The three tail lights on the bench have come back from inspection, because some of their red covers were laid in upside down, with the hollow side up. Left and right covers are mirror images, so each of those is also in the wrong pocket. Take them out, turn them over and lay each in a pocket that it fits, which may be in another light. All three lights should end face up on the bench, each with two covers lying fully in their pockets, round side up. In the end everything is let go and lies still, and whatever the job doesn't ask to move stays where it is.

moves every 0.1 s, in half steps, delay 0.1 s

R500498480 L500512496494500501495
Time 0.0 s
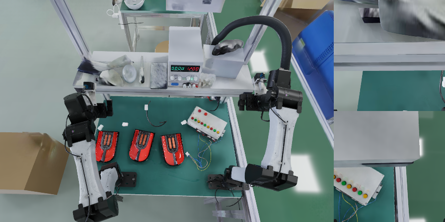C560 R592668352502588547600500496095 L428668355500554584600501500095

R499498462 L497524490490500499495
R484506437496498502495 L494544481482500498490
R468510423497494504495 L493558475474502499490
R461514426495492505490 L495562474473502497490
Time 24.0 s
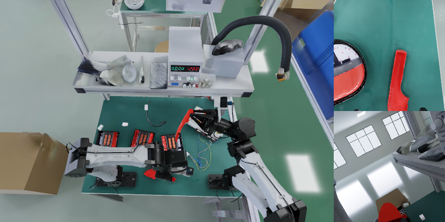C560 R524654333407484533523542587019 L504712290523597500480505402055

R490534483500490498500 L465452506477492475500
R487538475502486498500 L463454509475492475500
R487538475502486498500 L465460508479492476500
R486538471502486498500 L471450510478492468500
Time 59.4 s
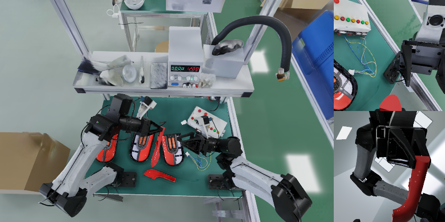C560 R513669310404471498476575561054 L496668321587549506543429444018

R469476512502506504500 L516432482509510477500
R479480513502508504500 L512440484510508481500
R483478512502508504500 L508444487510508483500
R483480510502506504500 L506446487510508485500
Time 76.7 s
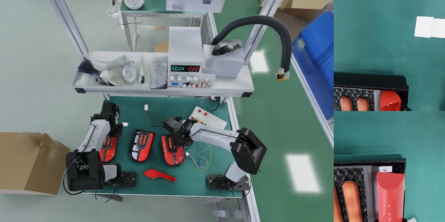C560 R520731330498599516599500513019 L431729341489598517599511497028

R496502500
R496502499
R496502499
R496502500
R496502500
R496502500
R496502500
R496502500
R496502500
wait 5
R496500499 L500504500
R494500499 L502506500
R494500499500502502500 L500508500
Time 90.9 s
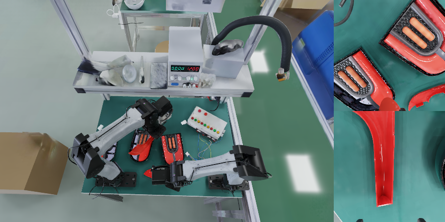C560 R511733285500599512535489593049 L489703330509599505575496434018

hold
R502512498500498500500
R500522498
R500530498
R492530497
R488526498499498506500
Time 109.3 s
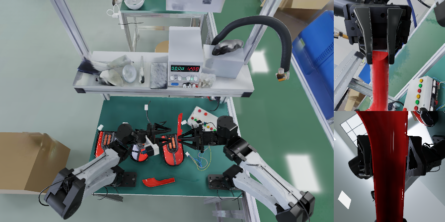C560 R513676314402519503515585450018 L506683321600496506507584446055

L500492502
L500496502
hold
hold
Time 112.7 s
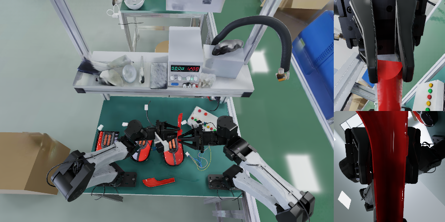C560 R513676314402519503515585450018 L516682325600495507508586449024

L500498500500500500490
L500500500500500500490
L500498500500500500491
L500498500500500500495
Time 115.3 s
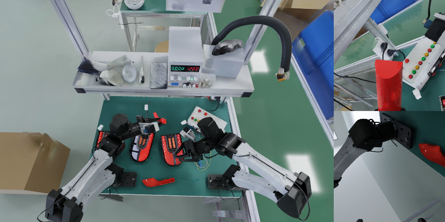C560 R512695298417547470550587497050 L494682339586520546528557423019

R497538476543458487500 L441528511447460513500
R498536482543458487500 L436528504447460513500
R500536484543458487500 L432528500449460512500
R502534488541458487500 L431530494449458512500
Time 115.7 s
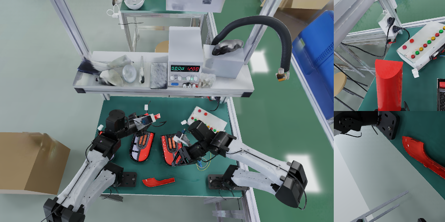C560 R511702293429559462554581523050 L486681342575535557541543419019

R502534488541458487500 L430532489449460512500
R503532492538456485500 L430534485451458512500
R505532491538456485500 L429534481453458512500
R505530493536456485500 L429540479453458512500
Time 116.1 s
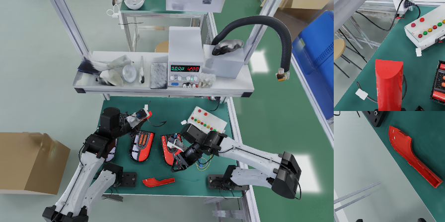C560 R510708290442571459552570548050 L476682341560550562555531422019

R507530493536454485500 L429540479453458512500
R507528493536454485500 L429542479453456512500
R505526493534454486500 L431544478453458512500
R507524495534454486500 L431548478453456512500
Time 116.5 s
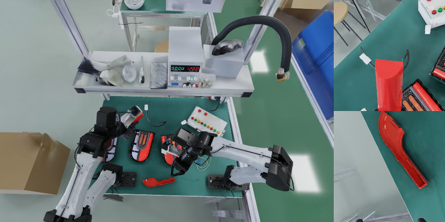C560 R510713288457581460543557570050 L465684338543565562569520430019

R508524497534454486500 L433548480455456512500
R508522497533456486500 L435550482457456509500
R510520497531458486500 L436552484457458509500
R510518499531460486500 L438554488459458509500
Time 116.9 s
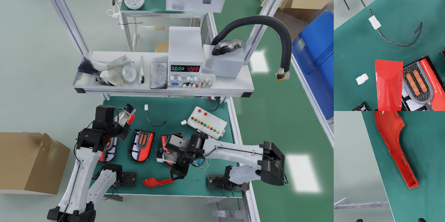C560 R510717285472590466526541587050 L454691336524581554583512445019

R510514501529460486500 L442554491461460507500
R508514503527462487500 L447554492465462506500
R509512505526464485500 L449554492468462506500
R511512505524468485500 L453556494470464504500
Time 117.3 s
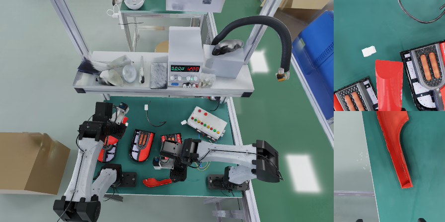C560 R510720284482595473510529595050 L446698337511590542592507461019

R510512503523468487500 L455562492470466504500
R511512505521470487500 L456570487468468502500
R511512505519472488500 L458572485468470502500
R509512505519474488500 L462570485472472501500
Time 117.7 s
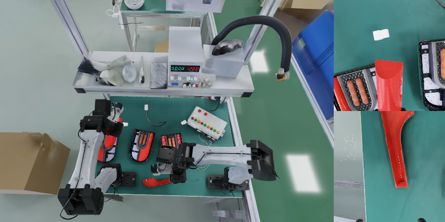C560 R511722284489597480498520598050 L440704337504595532596505473019

R509514505517476488500 L466564484476474501500
R509520505515480490500 L470560484478476501500
R507528505511482491500 L471558481480478500500
R505534505507488493500 L475556479480480502500
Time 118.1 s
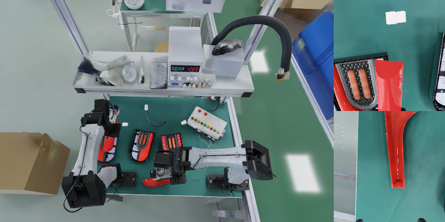C560 R511725284494599487486513598050 L434713336499598521599504485019

R507542505505492493500 L479554474482480502500
R508534503503494494500 L485544478486486500500
R506528501503496494500 L490542481488488499500
R504522501 L494540485490492499500
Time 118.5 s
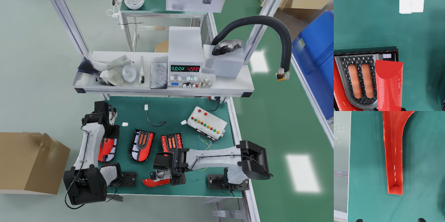C560 R511729284496599488484511598050 L432718334497599517599505491019

R508524501 L498542484490494499500
R510520501501498494500 L498536484492496499500
R510518501501498494500 L498534484492496499500
R510516501501498494500 L500534484492496497500
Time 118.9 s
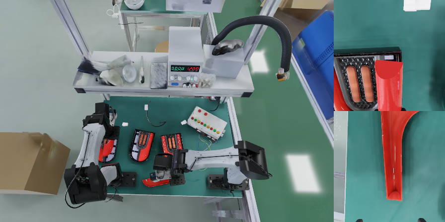C560 R511731284495599488484511598050 L431721334496599516600505492019

R510518501501498494500 L500534482492496497500
R512516501501498494500 L500534482492496497500
R512512501501498494500 L500534482492496497500
R512510501501498492500 L500530484492496497500
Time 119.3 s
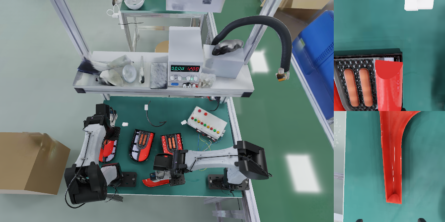C560 R510732284495599488484511598050 L431723334496599516600505492019

R510508501501498492500 L500524484492496497500
R512508501501498492500 L500522482492496497500
R510508501501498494500 L502522482492496497500
R510506501501498494500 L502522480490496497500
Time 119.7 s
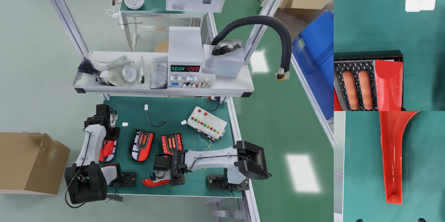C560 R511733284495599488484511598050 L431724335496598517600505492019

R510506501501498494500 L502520480490496497500
R512506501501498494500 L502520480490496497500
R512506501501498494500 L502520480490496497500
R512506501501498494500 L502520480490496497500
R512506501501498494500 L502520480490496497500
R512506501501498494500 L500518482492496497500
R512506501501498494500 L500512486494498499500
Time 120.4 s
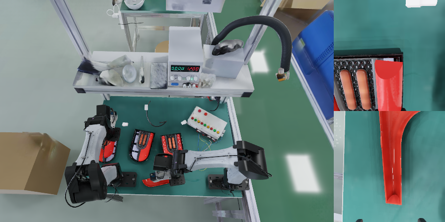C560 R511733284495599489484511598050 L431725333496599514600505493019

R510506501501498494500 L501506492
R508504499499500494500 L501502494
R508504499 L501502496
R508502499 L501502496
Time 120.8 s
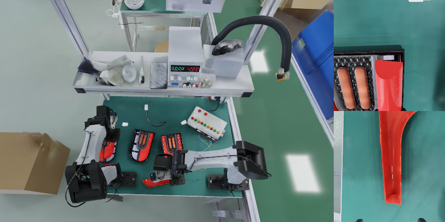C560 R511733284496599489483510598050 L431726333496599514600505493019

R506502499 L501502496
R506502499 L501502494
R506502499 L501502496
R506502499 L501502496
R506502499 L501502496
R506502499 L501502496
L501502496
L501502496
L501502496
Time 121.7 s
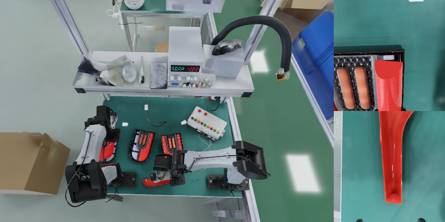C560 R511733284497599489483511598050 L431726333496599513600504494019

L501502496
R498510498 L499506494500500498500
R498522498500498500500 L499512494500500496500
R496530497 L499514494
R494534497 L500512498501502496500
R488528498 L502510504503504496500
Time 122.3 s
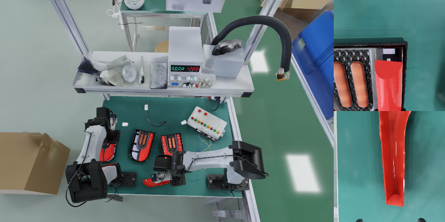C560 R513737284501599488483512598050 L431729330497599510600504495019

R486524498501498506500 L503508508505504495500
R486516498501498506500 L501504510505504495500
R486514498501498506500 L501504510506504497500
R488514499501498506500 L501504510506504497500
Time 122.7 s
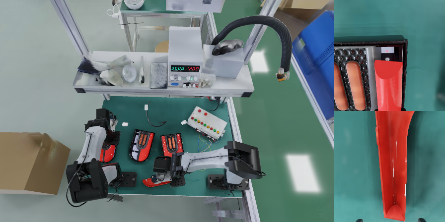C560 R512740284500599488483511598050 L431730330498599510600503495019

R490516499 L501508508
R492516499 L501506506
R490514499500498504495 L499504506
R490512499500498504495 L499504504
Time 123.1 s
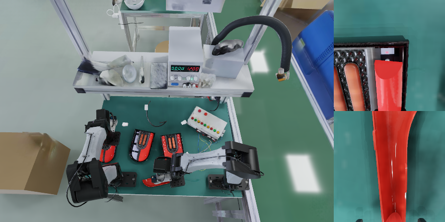C560 R512743284500599488483511598049 L431731329498599510600502494019

R490510499500498504490 L499502506
R492506499500500504490 L499502506
R494504499500500504490 L501500508
R494502499500500504490 L501498508
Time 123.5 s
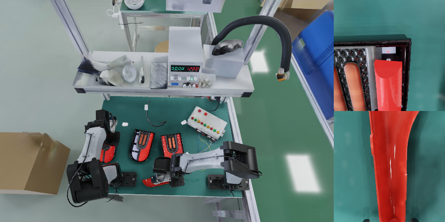C560 R512743284500599489483511598037 L431732329499599510600502494019

R494502499500500504490 L501498508
R494500499500500504490 L501498508
R494500499500500504490 L501498508
R494500499500500504490 L501498508
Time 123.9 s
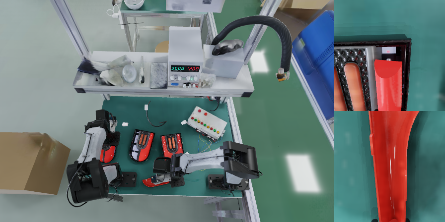C560 R512744284500599489483511598020 L431732329499599510600502494019

R494500499500500504490 L501498508
R494500499500500504491 L501498508
R494500499500500504495 L501498508
R494500499500500504495 L499498508
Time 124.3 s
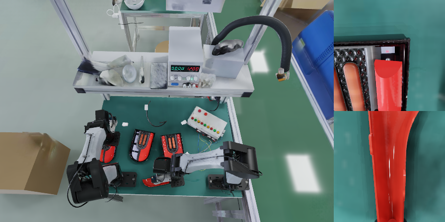C560 R512744284500599489483511598018 L431731329499599511600501493019

R494500499500500504495 L499498508
R494500499500500504505 L499498508
R494500499 L499498508
R494500499 L499498508
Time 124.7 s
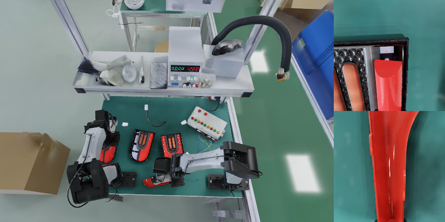C560 R512744284499599489482511598018 L431732329500599511600501493019

R494500499 L499498508
R494500499 L499498508
R494500499 L499498508
R494500499 L499498508
R494500499 L499498508
R494500499 L499498508
R494500499 L499498508
R494500499 L499498508
R494500499 L499498506
R494500499 L499498506
R494500499 L499498506
R494500499 L499498506
R494500499 L499498506
R494500499
R494500499 L502502486492498499500
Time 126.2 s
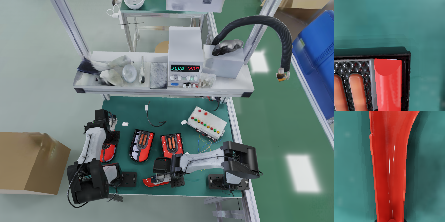C560 R512744284499599489482511598018 L430731332499599516600502493019

R494500499 L502502480490498499500
R494500499 L502502480490498499500
R494500499 L502502480490498499500
R494500499 L502502480490498499500
R494500499 L502502480490498499500
R494500499 L502502480490498499500
R494500499 L502502480490498499500
R494500499 L502502484492498499500
R494500499 L501500490
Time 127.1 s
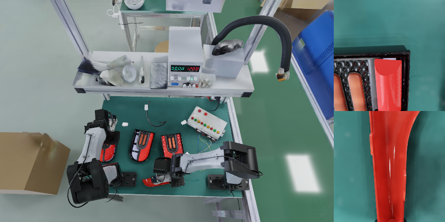C560 R512744284499599489482511598018 L431731331499599514600502493019

R494500499 L500500496
R494500499
R494500499
R494500499
R494500499 L498498502500500502514
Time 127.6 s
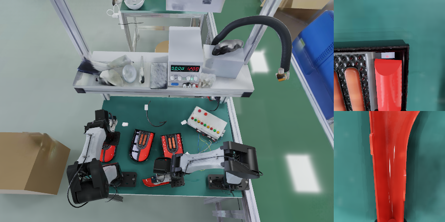C560 R512744284499599489482511598018 L431731330500599513600501493019

R494500499 L498498502500500502511
R494500499 L500498502500500500506
R494500499
R494500499
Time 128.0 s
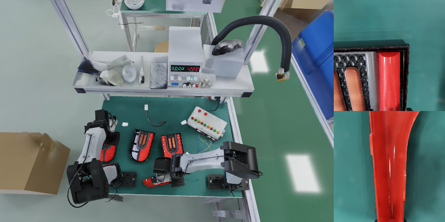C560 R512744284499599489482511598018 L431731330500599513600501494030

R494500499
R494500499
R494500499
R494500499
R494500499
R494500499
R494500499
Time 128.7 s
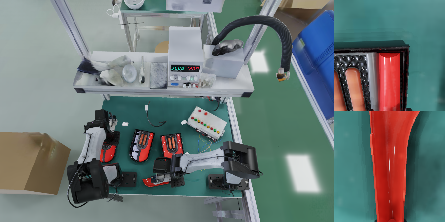C560 R512744284499599489482511598018 L431731331500599513600501494030

R494500499
R494500499
R492482499
R490464499
R488436501
R484406504501498506500
R487396506501498508500
R487402522506494519500
R489416538511488527500
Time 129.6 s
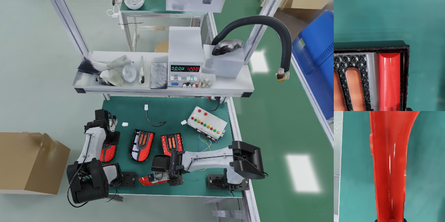C560 R508731284492599490480509598018 L431731331500599513600501494030

R484430550519484536500 L498490500
R475440560525482541500 L498478502
R473450562529480543500 L506458501500502498525
R471454562534478544500 L514444500500502496526
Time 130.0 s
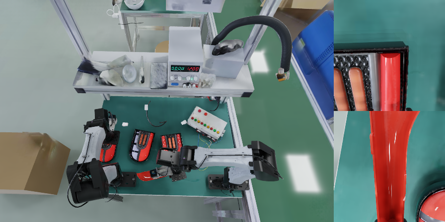C560 R507723290478597496474498596018 L431729331500599513600501494035

R469450560534480546500 L537440491498504486514
R469444558536480546500 L558440483495506478500
R469450546529484537500 L558458477493506479500
R469446546529486537500 L565460472493506475500
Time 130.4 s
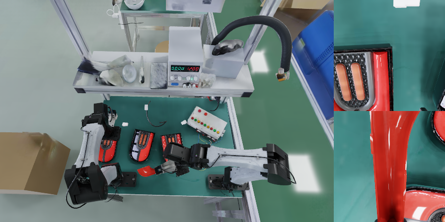C560 R505718298458591507466477591018 L436718333506599514599496491055

R473446546531486538500 L570458467490504471500
R479450541527488535500 L561460472493504473500
R477440539529488537500 L564452476494504470500
R475434539531486540500 L567448474494504468500
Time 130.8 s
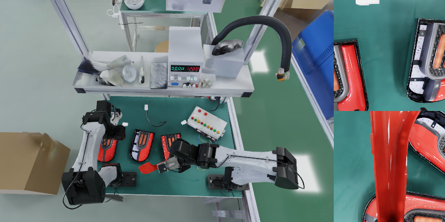C560 R504714302447584513464464586018 L443713330516598512598486489055

R478442535527490535500 L562454476495504472500
R480432535529488541500 L567446474496506470500
R476424535534486544500 L573438471494506467500
R478416535538484550500 L581426470495508462500
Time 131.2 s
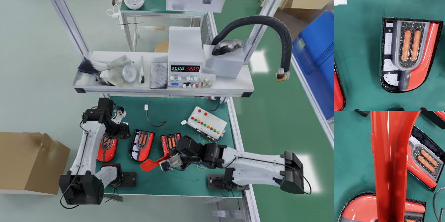C560 R503709307434572520467447578018 L453704328530595509595472486055

R478406533541482551500 L585420469495508460500
R478400531543482553500 L584422463493508461500
R479396529545482553500 L586422461491508459500
R483394522545482553500 L584422459489508459500
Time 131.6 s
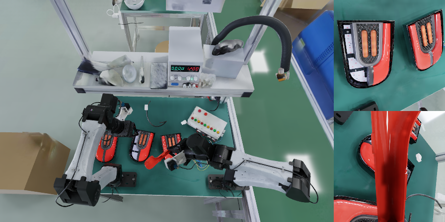C560 R503701312419553526474428565018 L465691326546589507588456481055

R486392520547482553500 L581422458487508461500
R490390515549482552500 L577424458487508461500
R494390513549482552500 L574426461485508462500
R497388510549484552500 L570430467485508464500
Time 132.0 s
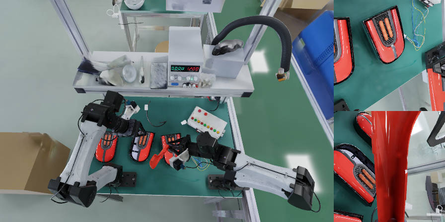C560 R503692315409531528485414548018 L476680320560580502578442478055

R503388506551486550500 L567428470486508466500
R506390501550486548500 L561428474488510465500
R510390499548488548500 L558428477490508467500
R514396498548488546500 L552428477490510467500
